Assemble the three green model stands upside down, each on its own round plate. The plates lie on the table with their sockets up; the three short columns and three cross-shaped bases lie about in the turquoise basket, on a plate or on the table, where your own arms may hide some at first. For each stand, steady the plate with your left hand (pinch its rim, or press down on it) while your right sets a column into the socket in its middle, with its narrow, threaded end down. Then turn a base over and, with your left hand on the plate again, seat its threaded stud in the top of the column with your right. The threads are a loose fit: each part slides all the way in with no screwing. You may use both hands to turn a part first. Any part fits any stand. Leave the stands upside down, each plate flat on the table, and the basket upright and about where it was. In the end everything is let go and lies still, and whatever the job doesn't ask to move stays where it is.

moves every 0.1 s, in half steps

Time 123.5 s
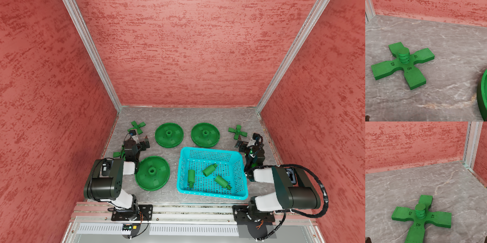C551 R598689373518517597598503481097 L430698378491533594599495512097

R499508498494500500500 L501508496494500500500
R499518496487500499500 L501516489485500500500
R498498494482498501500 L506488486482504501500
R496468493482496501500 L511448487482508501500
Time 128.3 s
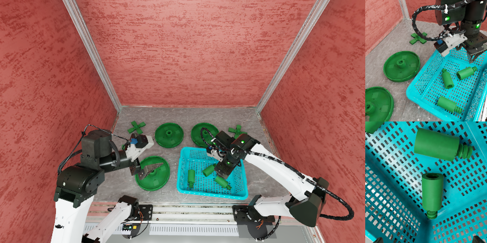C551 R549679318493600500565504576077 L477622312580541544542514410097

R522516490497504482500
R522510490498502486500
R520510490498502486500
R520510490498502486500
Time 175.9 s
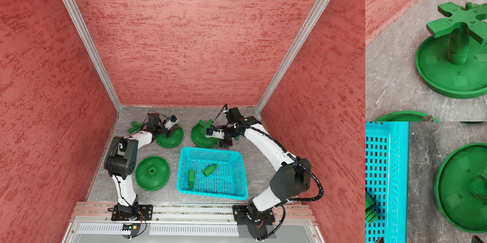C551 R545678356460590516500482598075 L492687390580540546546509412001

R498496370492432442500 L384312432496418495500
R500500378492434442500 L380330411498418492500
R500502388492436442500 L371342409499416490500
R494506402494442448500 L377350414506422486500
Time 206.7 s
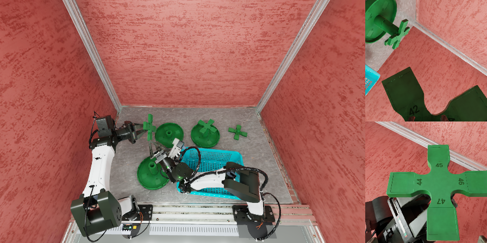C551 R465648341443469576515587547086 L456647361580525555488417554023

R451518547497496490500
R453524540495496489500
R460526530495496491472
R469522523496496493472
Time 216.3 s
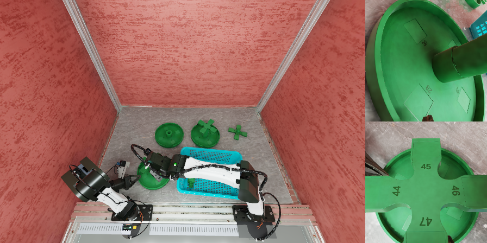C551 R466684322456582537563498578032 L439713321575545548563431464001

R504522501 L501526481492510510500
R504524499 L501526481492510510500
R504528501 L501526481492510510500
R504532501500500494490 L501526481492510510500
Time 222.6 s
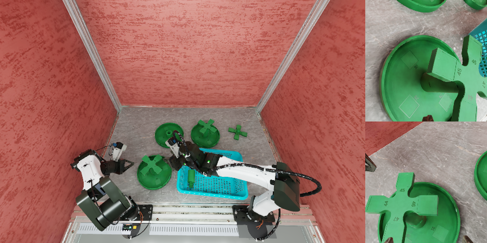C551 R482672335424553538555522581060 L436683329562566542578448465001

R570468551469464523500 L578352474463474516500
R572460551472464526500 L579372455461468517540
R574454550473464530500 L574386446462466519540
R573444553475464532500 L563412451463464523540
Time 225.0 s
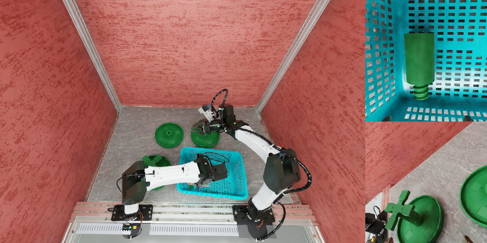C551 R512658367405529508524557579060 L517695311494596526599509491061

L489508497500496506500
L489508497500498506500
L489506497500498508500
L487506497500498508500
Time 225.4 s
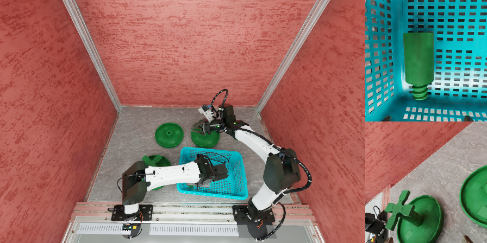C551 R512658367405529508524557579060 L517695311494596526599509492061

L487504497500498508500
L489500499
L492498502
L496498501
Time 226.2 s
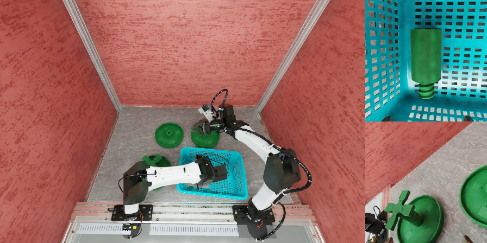C551 R512658367405529508524557579060 L515696310490596525599512492061

hold
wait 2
L502496501
L502496501
hold
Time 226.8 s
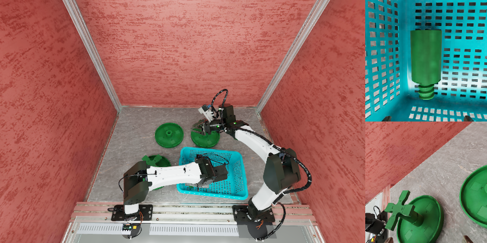C551 R512658367405529508524557579060 L516696311490596526599512492061

hold
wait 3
L508506506503502495500
L514514515504502491500
L509546525504502491500
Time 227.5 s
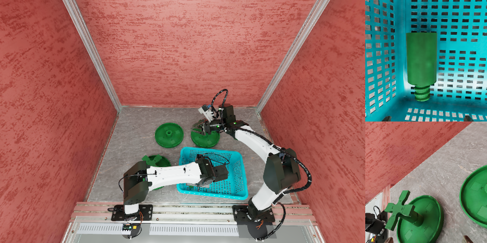C551 R512658367405529508524557579060 L517696311492596527599511492061

L498578530503500495500
L487592528
L489588528502500499500
L496574522
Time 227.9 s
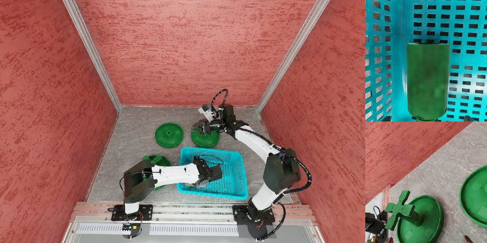C551 R512658367405529508524557579060 L514709315490596527599512494061

L498560517500502500500
L497544513
L494534510
L491526507
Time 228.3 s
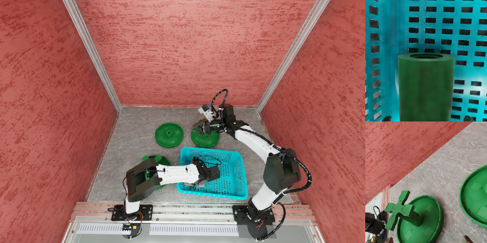C551 R512658367405529508524557579060 L513714316491596527599511494061

L492520502
L496514501
L494512502
L492512500
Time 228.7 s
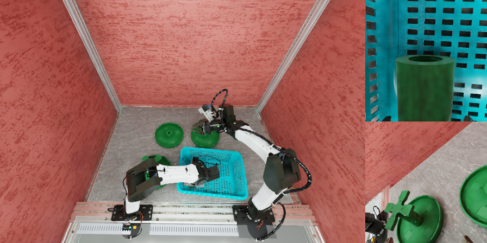C551 R512658367405530508524557579060 L513715317492596527599511494061

L492512500
L494510500
L496506501
hold
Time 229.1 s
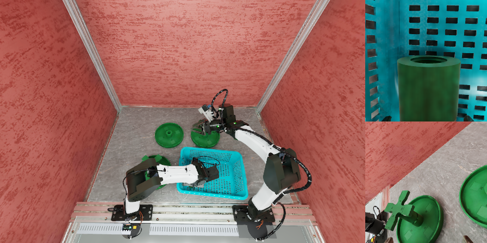C551 R512658367405530508524557579060 L513716317491596527599511493061

hold
hold
hold
L500500500499500502460
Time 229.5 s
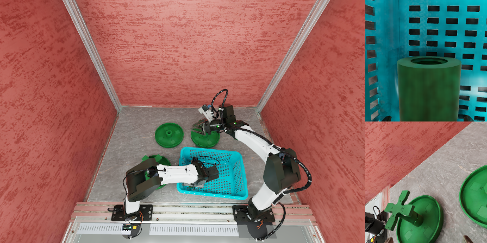C551 R512658367405530508524557579060 L513716317491596527599511493052

L499500498499500502460
L499500498499500502460
L500500500499500502461
L500500500499500502461
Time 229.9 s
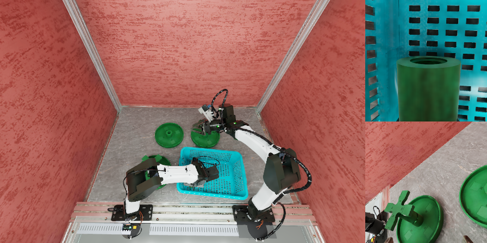C551 R512658367405530508524557579060 L513716317491596527599511493039

L499500498499500502461
R514500490498498499516 L495496497
R528500482495494497516 L491492496499500504490
R541492489498498499509 L486476495498500507490
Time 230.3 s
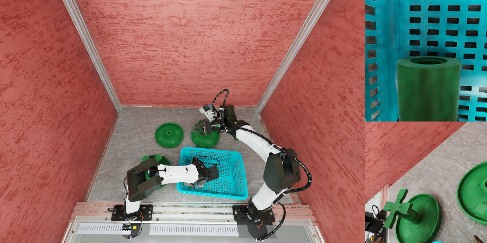C551 R514659368405531508525557578075 L512716317490596527599512493039

R545476492502500501500 L484458494498500507490
R530472488 L507428511510504497490
R514470482505494505500 L528404526521510486490
R501468475505492505500 L544366548542516472490
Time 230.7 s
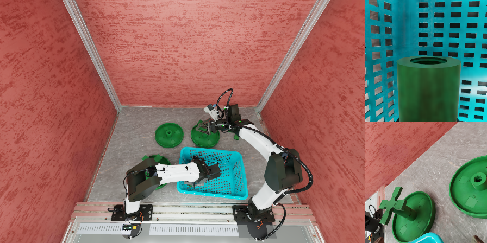C551 R520660370406532511529558577075 L512710318488595529598515491039

R498470476505492505500 L551336565562522460490
R498472478505492505500 L556310574571526447490
R498472478504494505500 L560300577574530438490
R499474480504494505500 L530328593561532434490
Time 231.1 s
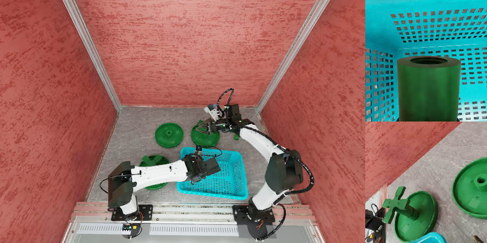C551 R520658369406531510527557577075 L518689326510585551598500482040

R498482486503496503500 L499362610551534436490
R498496492 L459400631546538442490
R498506499 L451414632549548443490
R498508501 L450420620562558446490
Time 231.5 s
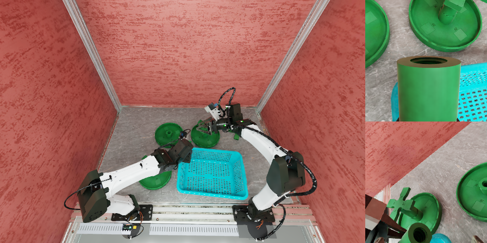C551 R520655367405529509524556579075 L505680345532571563594482472040

R501508502 L455408610575564448490
R501508502 L465414592580560457490
R501506502 L472416580580554468490
R499506502 L488422553568544475490
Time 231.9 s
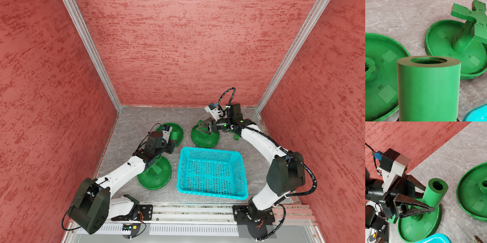C551 R520655367405529509524556579075 L487682364551550570586477454039

R501506502 L499432534553534483490
R501506502 L514434515542526486490
R501506502 L522436504534520489490
R501506502 L525440501528516488490
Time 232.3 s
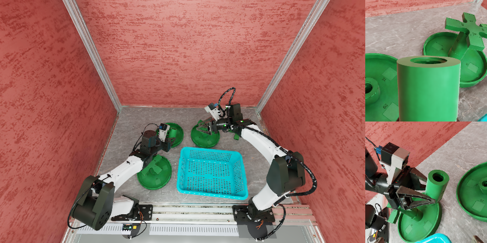C551 R520655367405529509525556579075 L485680366558541570581480444039

R501506502 L521446500524512489490
R501506502 L519450501522510490490
R499506502 L516450500522510490490
R501506502 L513454501520508490490
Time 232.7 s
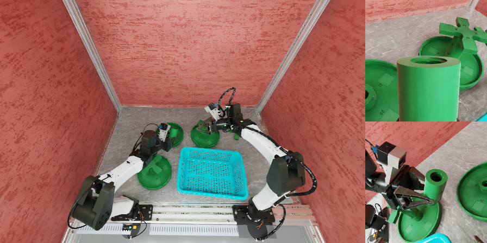C551 R520655367405529509525556579075 L487679366561538569579481441039

R501506502 L509460502517504493490
R501506502 L507464502515502494490
R498506501 L502472501511500495490
R500506500 L501482502506500498490
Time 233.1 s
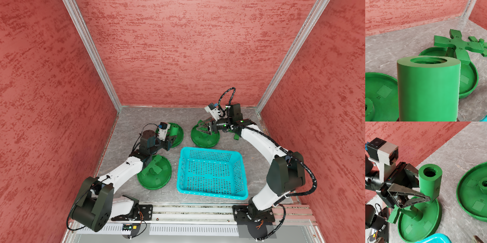C551 R520655367405529509525556579075 L487674367563531571577483439039

R501506502 L498496501
R501506502
R501504502
hold
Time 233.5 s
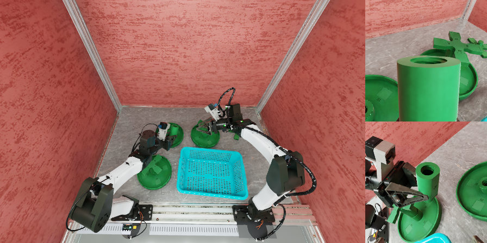C551 R520656367405529509525556579075 L488674367563531571577483438039

hold
hold
R489502507502502499500
R481502515502506499500
R438512525504508499500
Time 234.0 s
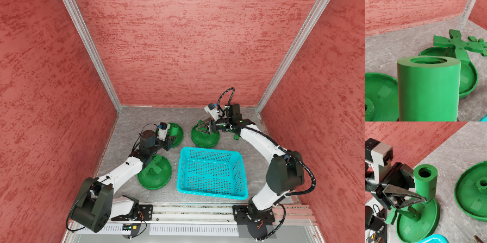C551 R519657368405530510526556578075 L487674366563532570577483439039

R398518530504506501500
R371528521 L501496502
R368526518503502503500 L501496502
R387506521508504506500 L501496502
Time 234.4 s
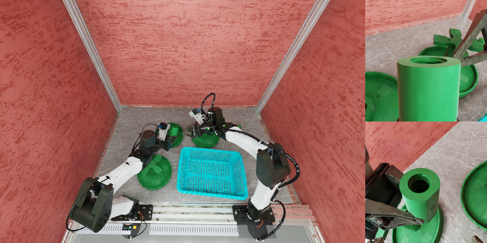C551 R499667368406534506526559576075 L487675366563532570577483439039

R405488524510506508500 L501494502
R428478524511506509500 L501494502
R440476523510506508500 L501496502
R453474519510504508493
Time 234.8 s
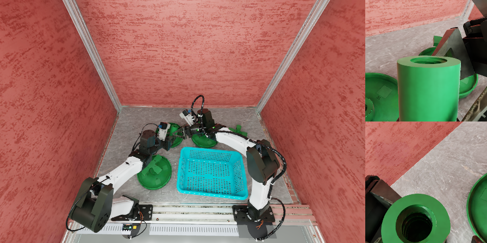C551 R488670369406533507527558577074 L487674366563532570577483439039

R461476515508502508493
R474474509508500506495
R482474509508500506500
R485474506508500506500
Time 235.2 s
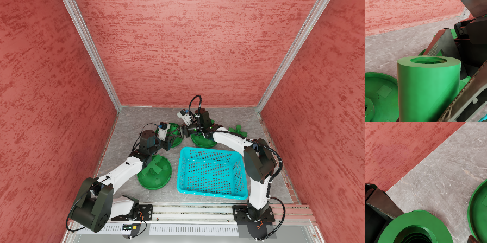C551 R486671370406533508526558577069 L487674366563532570577483439039

R487474506508500506500
R487474506508500506500
R489474507507500504500
R491478507505500505500
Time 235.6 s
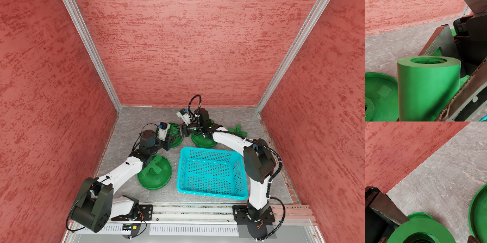C551 R485669370405532508526557578069 L487674366563532570577483439039

R495484505
R497494503
hold
hold
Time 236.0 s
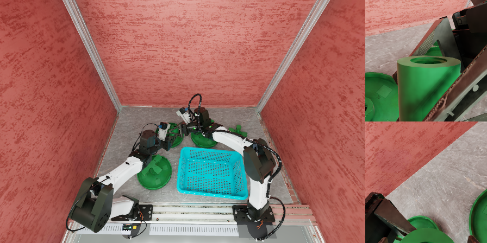C551 R484667371405530508525556579069 L487674366563532570577483439039

hold
hold
R500500500500500500460
R499500498500500500460
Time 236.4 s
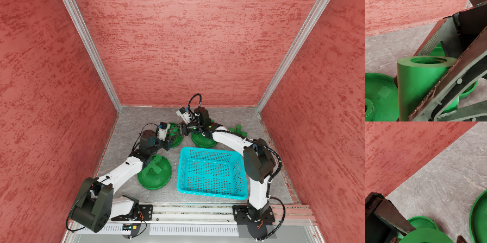C551 R484667371405530508525556579045 L487674366563532570577483439039

R502500499500500500460
R502500499500500500461
R499502498500500500461
R499502498500500500461
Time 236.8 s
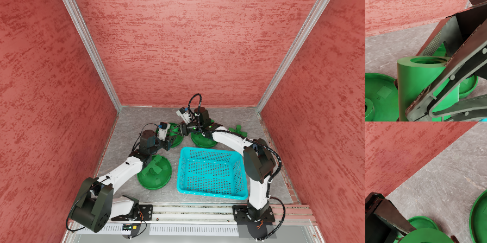C551 R484667371405530508525556579040 L487674366563532570577483438039

R502502499 L500500500500500500527
R502502499 L500500500500500500527
R501502498 L500500500500500500524
R502502499
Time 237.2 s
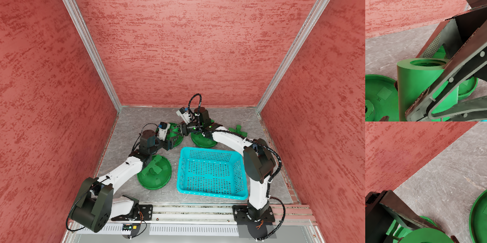C551 R484667371405530509525556579040 L488673367563531571577483438065

R499502498
L500504500
L497508490496502501500
L493514483492502502500
R502504499 L476512449486508502500
R502504499501500498490 L460510416480512501500
R500514515506506490490 L419518448470504498500
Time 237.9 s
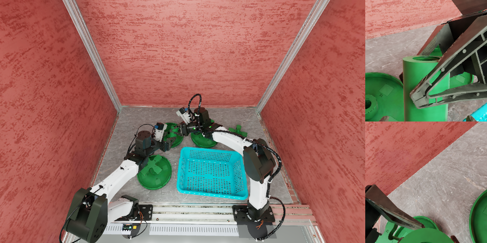C551 R484667371405530509525556579040 L484670363564531570577482438065

R496526530512510482490 L396536491461496492500
R482540569526516466490 L387570558465496499500
R466550603541520452490 L403576591478506504500
R460556619552518440490 L444602590491528505460
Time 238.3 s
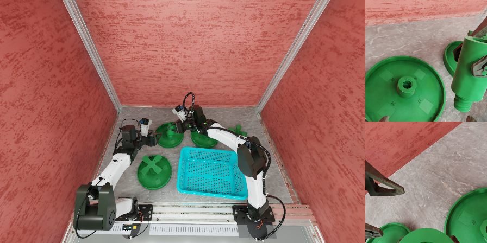C551 R479672382411541520538541583040 L462677373558540571581474448056

R468570617556518431490 L474620580497544503460
R471562597552514440490 L482628563495546491460
R471550583549510451490 L476624556491540484479
R489554549530506465490 L476596540495528483489
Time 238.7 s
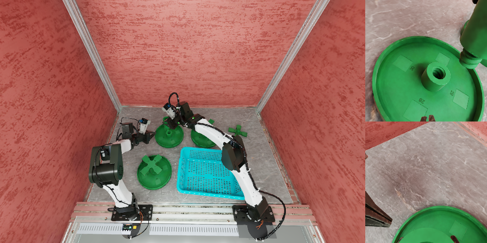C551 R470680396424553538549508587040 L454699387568544558573467440002

R503558526516504477490 L487576527498518486500
R515554508504502484490 L509556504501514489500
R514544505501500489490 L520548497500512492505
R508524506 L521540492498510492505
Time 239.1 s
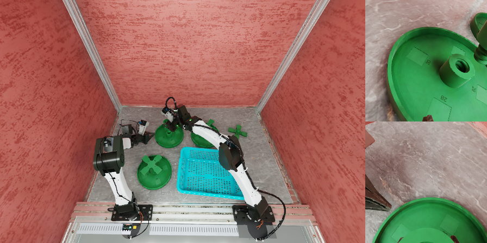C551 R471688397429558539549501587040 L452708390571542556570465437001

R504512507 L522538488496510493500
R503512510 L519534486494508493500
R501516510 L517532485494508493500
R500522508 L516536483494508493500
